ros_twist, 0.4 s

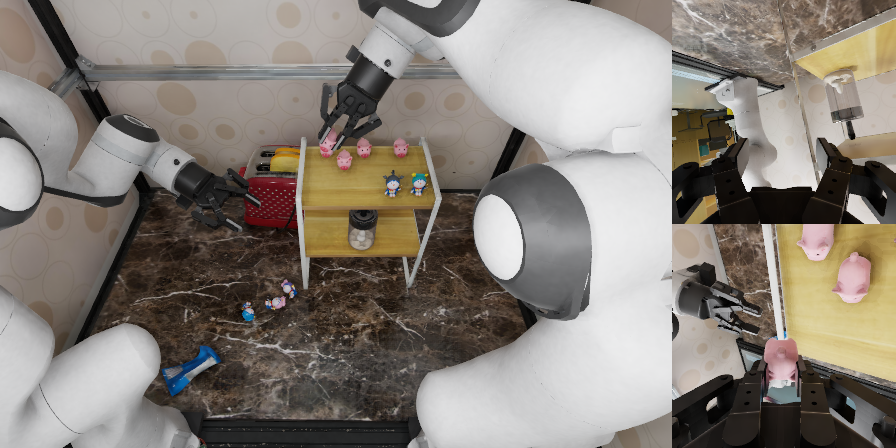R 456 -50 447, -30 54 -79, -8 -84 -54, 22. L 394 136 287, -38 -85 -36, 87 -47 18, 60. Camera -137 -69 892, 64 1 -77, 2 -100 0

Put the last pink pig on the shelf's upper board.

right_twist: {linear: {x: 0.110, y: -0.227, z: -0.048}, angular: {x: -0.94, y: 0.26, z: 0.26}}
right_gripper: {position: 0.000}
left_twist: {linear: {x: -0.072, y: 0.062, z: -0.260}, angular: {x: 0.93, y: -0.42, z: -0.71}}
left_gripper: {position: 0.059}
